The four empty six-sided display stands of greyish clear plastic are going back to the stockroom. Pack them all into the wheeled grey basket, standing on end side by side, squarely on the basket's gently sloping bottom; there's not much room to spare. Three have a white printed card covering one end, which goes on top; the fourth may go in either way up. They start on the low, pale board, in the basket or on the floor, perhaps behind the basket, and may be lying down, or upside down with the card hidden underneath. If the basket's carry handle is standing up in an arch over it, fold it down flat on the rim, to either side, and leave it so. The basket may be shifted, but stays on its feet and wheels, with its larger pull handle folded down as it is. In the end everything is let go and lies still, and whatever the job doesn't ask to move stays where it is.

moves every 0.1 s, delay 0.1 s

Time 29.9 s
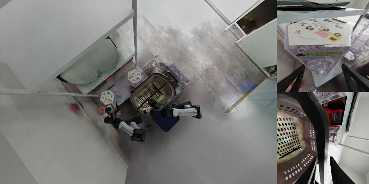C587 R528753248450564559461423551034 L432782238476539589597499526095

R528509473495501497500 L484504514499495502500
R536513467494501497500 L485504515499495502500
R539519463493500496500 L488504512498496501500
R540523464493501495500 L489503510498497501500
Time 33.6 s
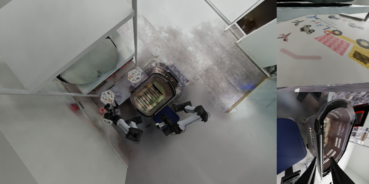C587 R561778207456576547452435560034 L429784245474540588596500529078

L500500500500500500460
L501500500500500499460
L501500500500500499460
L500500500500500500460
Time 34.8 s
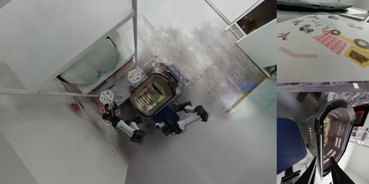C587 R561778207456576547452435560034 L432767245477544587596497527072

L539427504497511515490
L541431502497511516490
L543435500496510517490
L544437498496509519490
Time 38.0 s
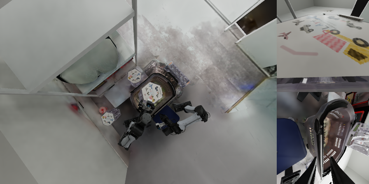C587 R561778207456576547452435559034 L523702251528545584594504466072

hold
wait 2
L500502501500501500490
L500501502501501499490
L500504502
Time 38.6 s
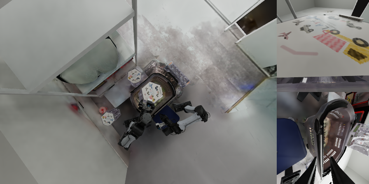C587 R561778207456576547452435559034 L524702251528545585594504466072

L500505501502501499490
L499508500503501498490
L499510500503501498490
L498512501503501498490
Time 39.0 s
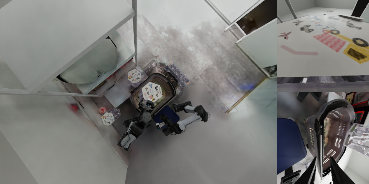C587 R561778207456576547452435559034 L523706251528545585594504467072

L499512502502502498490
L500513503502502499490
L500514502502502499490
L501517502503503498490
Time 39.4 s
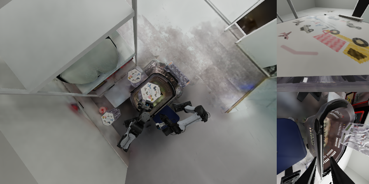C587 R561778207456576547452435559034 L522712252527545585594504467072

L500518502504502498490
L499522502504503498490
L500523503504503498490
L498528504504503497490
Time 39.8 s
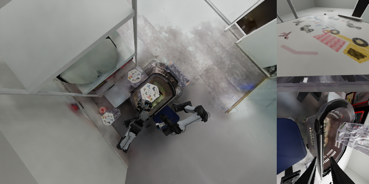C587 R561778207456576547452435559034 L521723252528544585594504467072

L499532504504503497490
L499536504505503498490
L500536504505503498490
L499536505505503498490
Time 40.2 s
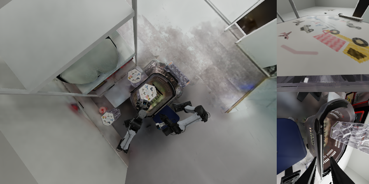C587 R561778207456576547452435559034 L519739252527545585594505467072

L498535506505502498490
L499533505505502499490
L501531504504502499490
L502525504504502499490
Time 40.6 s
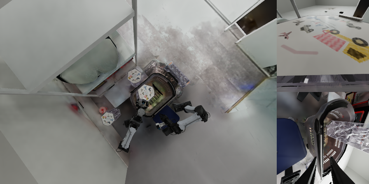C587 R561778207456576547452435559034 L517755253526545585595506468072

L502521504503502499490
L502517504503502499490
L502515503503502499490
L502512502503502499490
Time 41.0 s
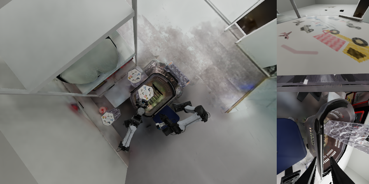C587 R561778207456576547452435559034 L517764253526546585594506468072

L502511501502502499490
L502508501
L501508500501502500490
L501504500
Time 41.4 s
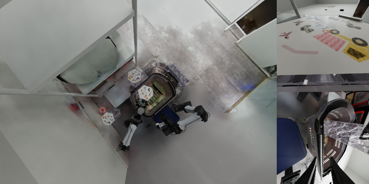C587 R561778207456576547452435559034 L517769253526546585594507468072

hold
L501498501
L501498501
hold
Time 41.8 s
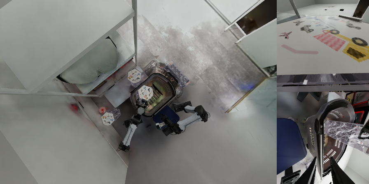C587 R561778207456576547452435559034 L516769253526545585594507467072

hold
hold
hold
hold
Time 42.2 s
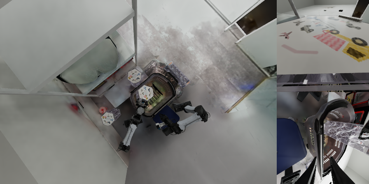C587 R561778207456576547452435559034 L517769253528545585594507466072

hold
L500502499
L500503500
L500503500499500500523
L500502500500500500523
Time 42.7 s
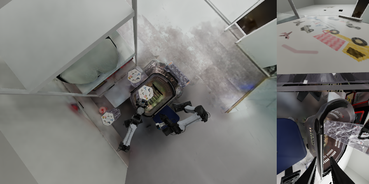C587 R561778207456576547452435559034 L517770253528545585594507466074

L500500500500500500521
L500505499
L499509498496500501500
L499511497495500502500
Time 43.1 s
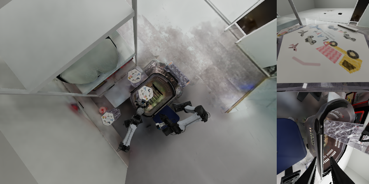C587 R561778207456576547452435559034 L517767254528541587594507466094

L499511497495500502500
R496497504497501502540 L498512495494499502500
R493494507495502504540 L497511492494499502500
R486486517491505508540 L496507489495499502500
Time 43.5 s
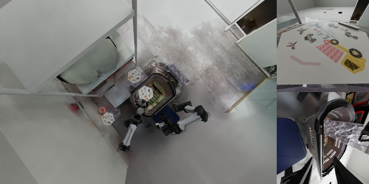C587 R561778208457576548453435560073 L517769253528544585594507466094

R481478524487507512522 L495503488496499501500
R473470537484511520513 L494499485497499501500
R468467545483514525500 L494498484
R468469555484515529500 L494496482
